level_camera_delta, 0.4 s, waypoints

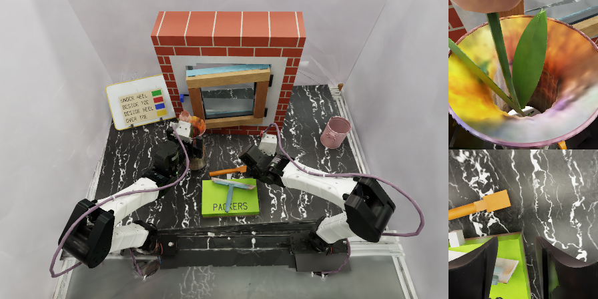R 99 859 433, 2 75 66, 99 8 -11, 46. L -145 777 530, 32 16 93, 94 3 -33, 72. Camera 964, -3 85 52, 100 4 0

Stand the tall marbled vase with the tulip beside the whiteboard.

R465485471486509497499 L440452503515484493459
